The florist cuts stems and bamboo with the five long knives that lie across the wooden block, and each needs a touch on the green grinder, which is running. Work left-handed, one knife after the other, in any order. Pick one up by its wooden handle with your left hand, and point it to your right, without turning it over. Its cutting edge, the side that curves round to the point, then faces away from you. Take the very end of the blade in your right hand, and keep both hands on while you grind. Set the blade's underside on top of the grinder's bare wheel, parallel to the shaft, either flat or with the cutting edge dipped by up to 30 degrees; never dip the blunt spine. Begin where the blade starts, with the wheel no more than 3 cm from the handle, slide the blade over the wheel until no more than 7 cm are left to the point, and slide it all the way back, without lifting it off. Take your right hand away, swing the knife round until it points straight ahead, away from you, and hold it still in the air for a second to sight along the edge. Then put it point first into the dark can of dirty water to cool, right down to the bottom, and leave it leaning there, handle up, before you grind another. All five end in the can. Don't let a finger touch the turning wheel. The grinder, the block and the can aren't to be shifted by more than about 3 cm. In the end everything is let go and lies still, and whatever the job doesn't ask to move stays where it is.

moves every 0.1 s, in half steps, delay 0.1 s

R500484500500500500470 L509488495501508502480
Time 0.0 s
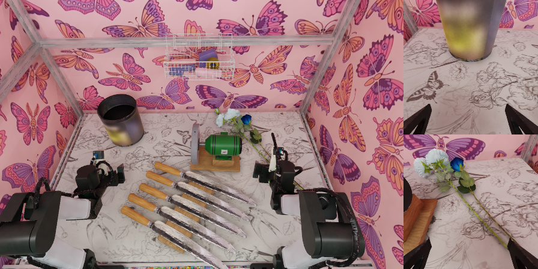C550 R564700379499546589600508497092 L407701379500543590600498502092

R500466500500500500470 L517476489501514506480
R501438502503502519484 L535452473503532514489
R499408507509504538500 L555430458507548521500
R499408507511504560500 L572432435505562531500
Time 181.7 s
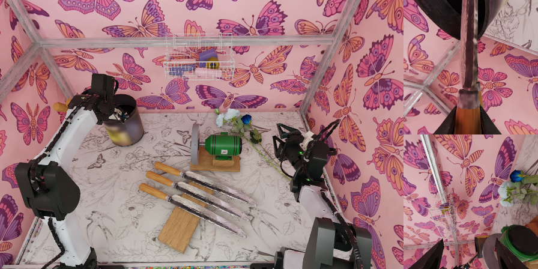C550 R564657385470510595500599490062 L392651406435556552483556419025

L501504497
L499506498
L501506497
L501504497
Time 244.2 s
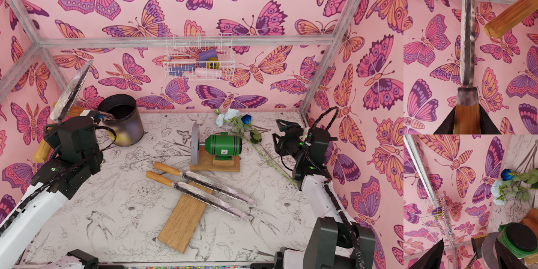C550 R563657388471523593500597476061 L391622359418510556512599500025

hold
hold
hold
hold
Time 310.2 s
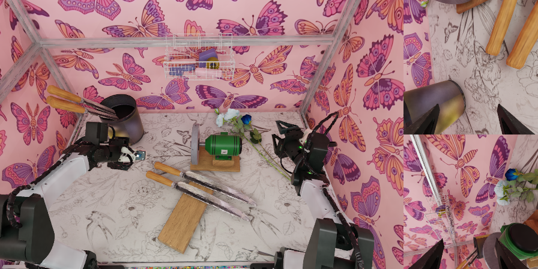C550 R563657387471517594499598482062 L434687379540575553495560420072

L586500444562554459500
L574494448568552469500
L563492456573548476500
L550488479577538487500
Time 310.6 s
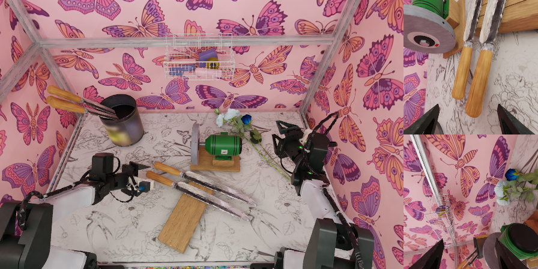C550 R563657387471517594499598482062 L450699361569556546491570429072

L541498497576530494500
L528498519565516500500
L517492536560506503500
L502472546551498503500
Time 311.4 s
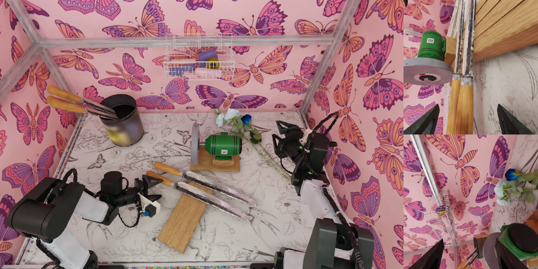C550 R563657387471517594499598482062 L460706355582537543485588455072

L481482532519490506500
L483486527514490506500
L485490523512492505500
L490490519508494503500
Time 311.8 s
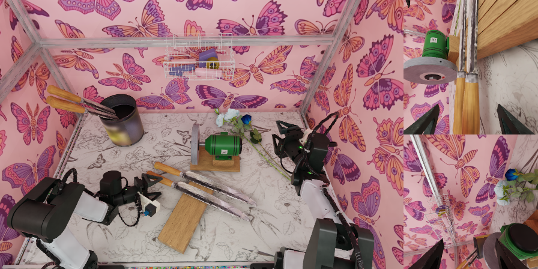C550 R563657387471517594499598482062 L459705357581536546484590459072

L494488514507496501500
L498490510
L500492504
L501494502
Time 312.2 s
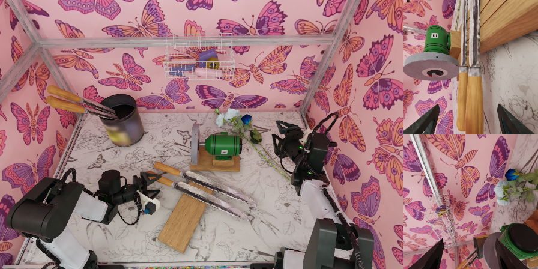C550 R563657387471517594499598482062 L458704359580535549483591462072

hold
hold
hold
hold
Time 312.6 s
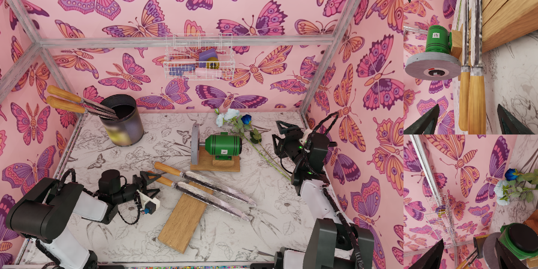C550 R563657387471517594499598482062 L458704359580535550484591463072

hold
hold
hold
hold
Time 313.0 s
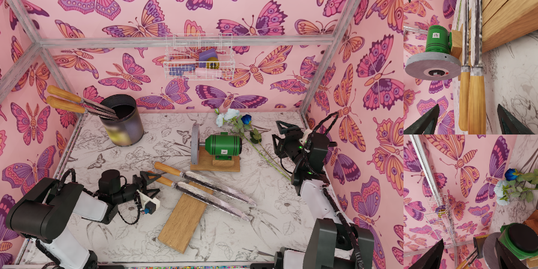C550 R563657387471517594499598482062 L458704359580535550484591463072

hold
hold
hold
hold
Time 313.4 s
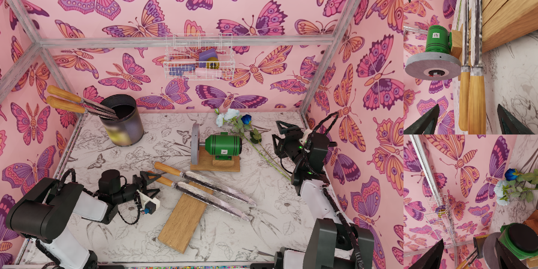C550 R563657387471517594499598482062 L458704359580535550484591463072

hold
hold
hold
hold
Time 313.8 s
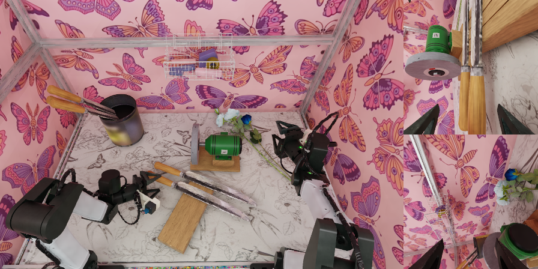C550 R563657387471517594499598482062 L458704359580535550484591463072

hold
hold
hold
hold
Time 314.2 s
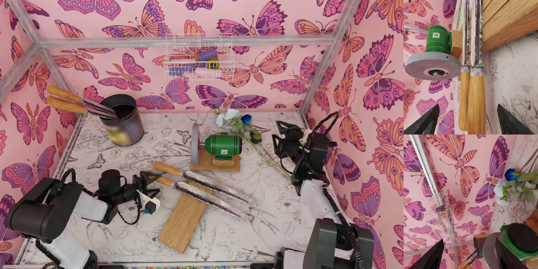C550 R563657387471517594499598482062 L458704359580535550484591462072

hold
hold
hold
hold
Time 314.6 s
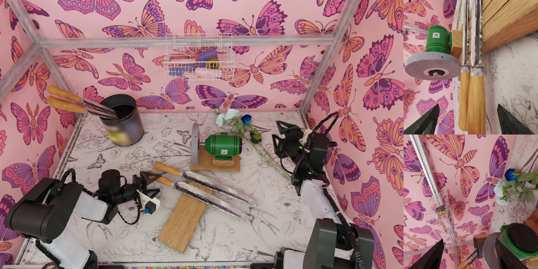C550 R563657387471517594499598482062 L458704359580535550484591462072

hold
hold
hold
hold
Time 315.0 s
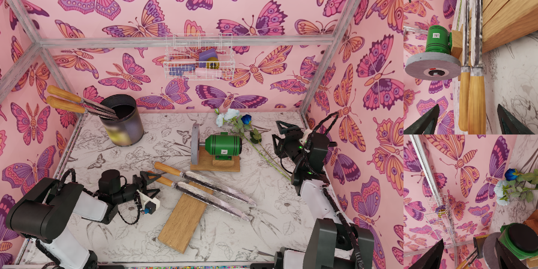C550 R563657387471517594499598482062 L458704359580535550484591462072

hold
hold
hold
hold
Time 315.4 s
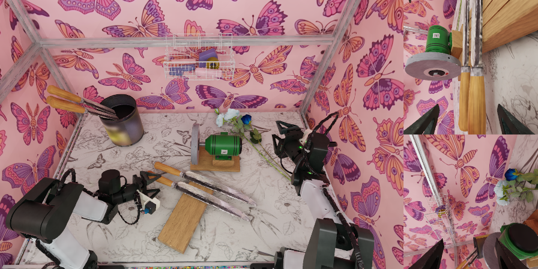C550 R563657387471517594499598482062 L458704359580535550484591462072

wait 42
L508500516502496499500
L518498531504492500500
L529504539504490498500
L535516541500490500500
L535526533497492499500
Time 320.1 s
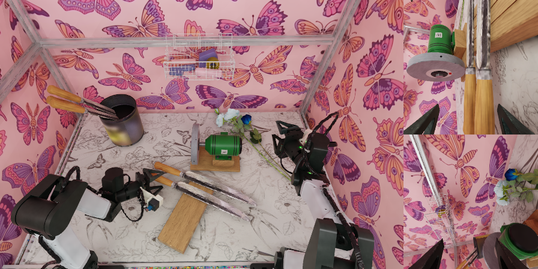C550 R563657387471517594499598482062 L461703362580533551485592464072

L535528529498494501500
L531528520498498501500
L527526513497500504500
L514518511
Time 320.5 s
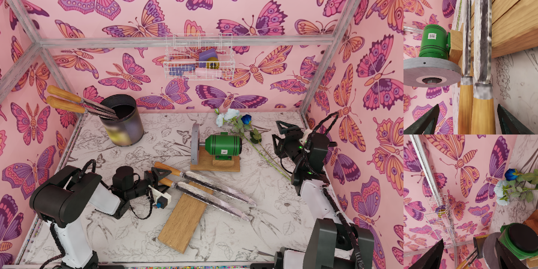C550 R563657387471517594499598482062 L468707365580534550484591463072

L506514508
L500516504
L498518501
L499516503
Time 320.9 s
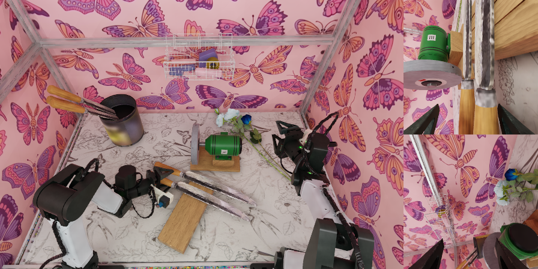C550 R563657387471517594499598482062 L469707366580534549484592463072

L499516503
L498514501
L499506503
hold
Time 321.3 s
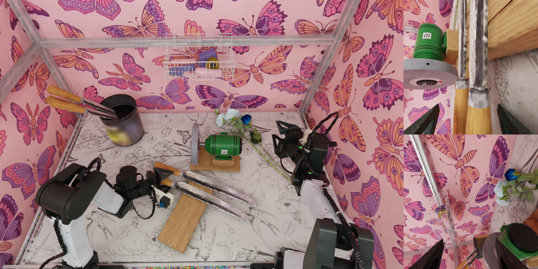C550 R563657387471517594499598482062 L469709366579536550483591462072

hold
hold
hold
hold
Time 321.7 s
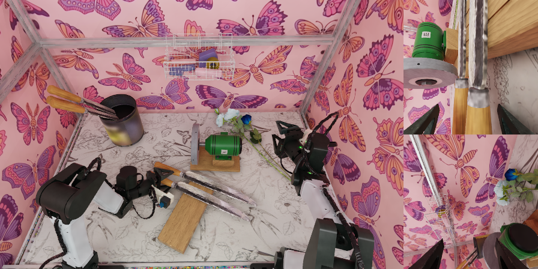C550 R563657387471517594499598482062 L469709366579536550483591462072

hold
hold
hold
hold
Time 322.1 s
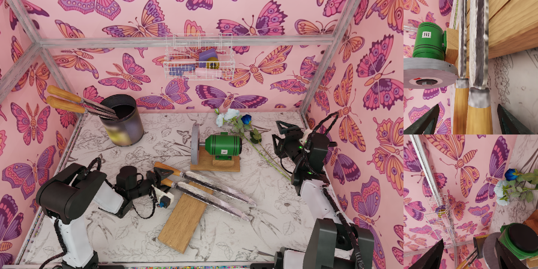C550 R563657387471517594499598482062 L469709367579536550483591462072

hold
hold
hold
hold
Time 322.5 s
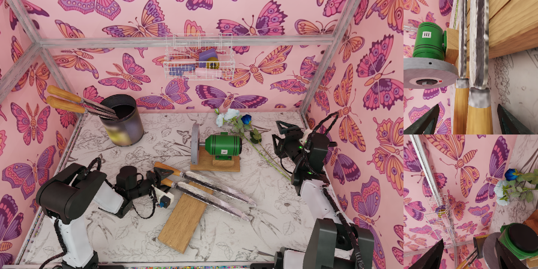C550 R563657387471517594499598482062 L469709367579536550483591462072

hold
hold
hold
hold
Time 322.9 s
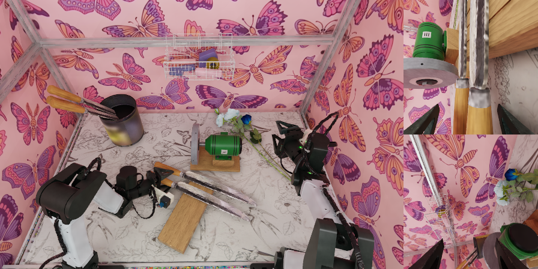C550 R563657387471517594499598482062 L469709367579536550483591462072

hold
hold
hold
hold
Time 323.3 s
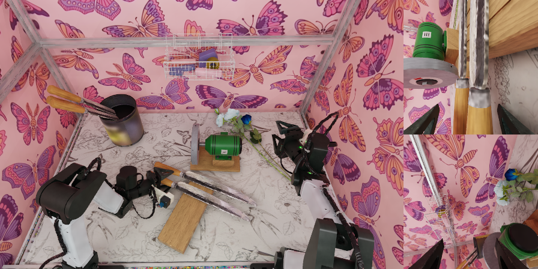C550 R563657387471517594499598482062 L469709367579536550483591462072

hold
hold
hold
hold
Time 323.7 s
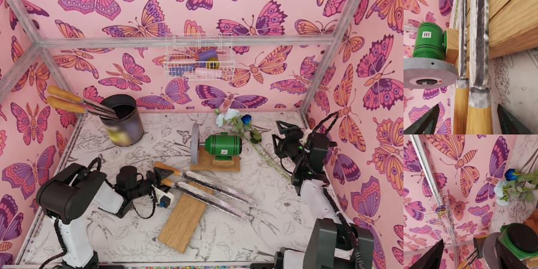C550 R563657387471517594499598482062 L469709367579536550483591462072

hold
hold
hold
hold
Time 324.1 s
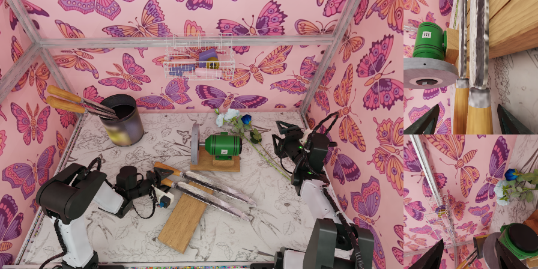C550 R563657387471517594499598482062 L469709367579536550483591462072

hold
hold
hold
hold
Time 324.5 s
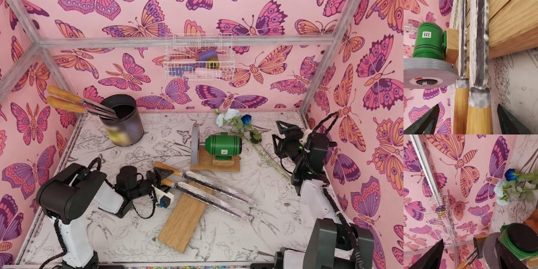C550 R563657387471517594499598482062 L469709367579536550483591462072

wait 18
L498510496500500500476
L498518492500500500476
L498518492500500500460
L497516490498500501460
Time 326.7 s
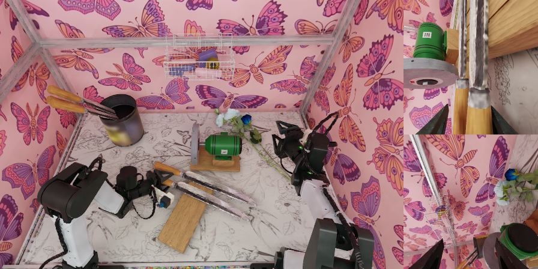C550 R563657387471517594499598482062 L469710367579535550483591462043

L496508493500500500464
L498500496502500499476
L498500496502500499476
L498500496502500499476
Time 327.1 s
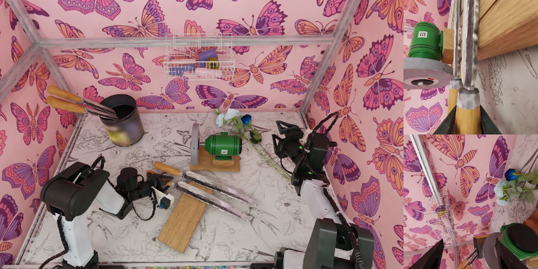C550 R563657387471517594499598482062 L469711366579536550483591461025

L500492491493498495490
L501484488483496493490
L504456487480494488490
L506424486478494484490
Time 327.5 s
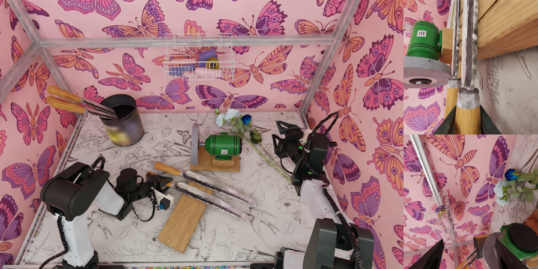C550 R563657387471517594499598482062 L468712365578538549484589458025

L505378497486488478490
L500346509493482474490
L490334528501472477490
L482336543504466482490
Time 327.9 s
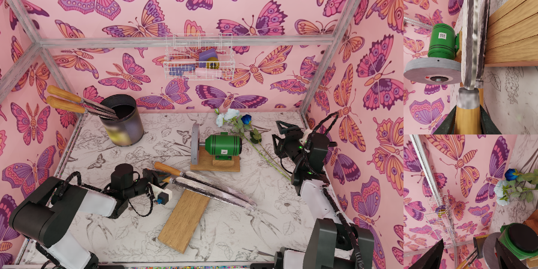C550 R563657387471517594499598482062 L468696363578534552493588453025

L476350575506462490490
L469362602507460496490
L468390625501462506490
L469412636496464513490
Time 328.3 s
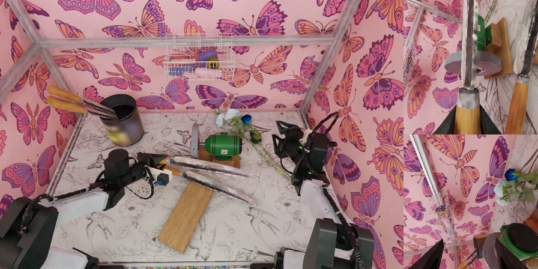C550 R563657387471517594499598482062 L467677374571531564501590456025

L478432640489468517490
L488448633483474520490
L519452610481482516490
L546446593483488511490
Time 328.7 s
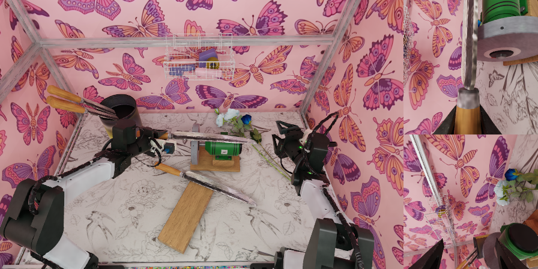C550 R563657387471517594499598482062 L466670395558542570499586449025

L565440561495492503490
L579436535502498495490
L570440509509500491490
L556434505512502489490
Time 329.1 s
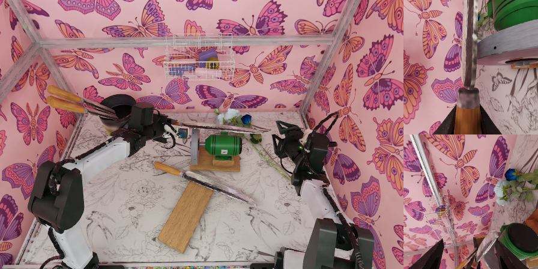C550 R563657387471517594499598482062 L475670405554551567494582443025

L530430509516498487490
L515422517518496486490
L507418521518494486490
L507418521517494485490
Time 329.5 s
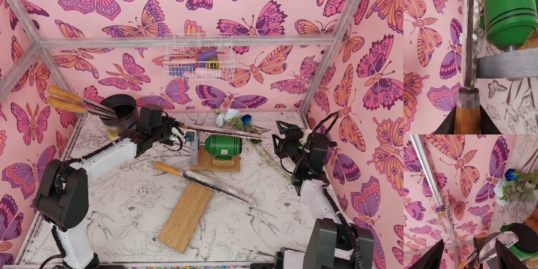C550 R563657387471517594499598482062 L480672403554553565491581441025

L506418520517496485490
L506420520517496485490
L506428515516496487490
L506444511514498488490
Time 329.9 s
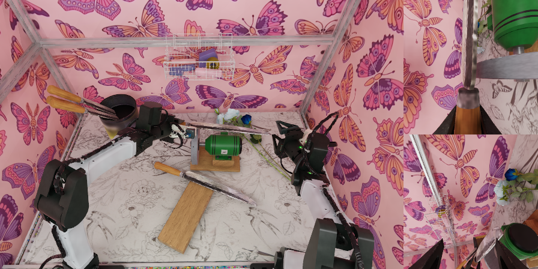C550 R563657387471517594499598482062 L481668404555550567494582443025

L501460506512498492490
L499470503509500495490
L499476498505500497490
L498480496
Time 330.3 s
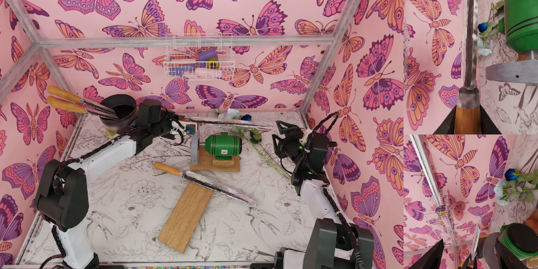C550 R563657387471517594499598482062 L481664406556546569498584446025

L498482496
L498484496
L498484496
L499490498
